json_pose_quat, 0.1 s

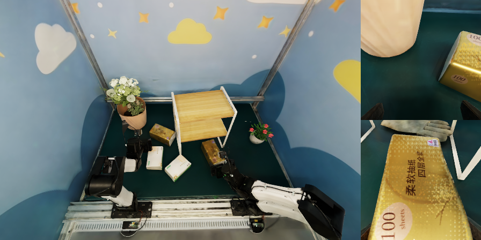R 230 -170 49, 83 19 -53, 25 -97 4, 91. L 379 295 52, 88 -2 -48, 0 -100 4, 92. Camera -118 75 875, 63 -3 -78, -2 -100 2
{"right": {"position": [0.230, -0.170, 0.049], "rotation": [0.043, -0.865, -0.122, -0.484], "gripper": 0.091}, "left": {"position": [0.379, 0.295, 0.052], "rotation": [0.017, 0.861, 0.008, 0.508], "gripper": 0.092}}

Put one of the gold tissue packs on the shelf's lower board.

{"right": {"position": [0.228, -0.164, 0.031], "rotation": [0.062, -0.870, -0.127, -0.472]}}
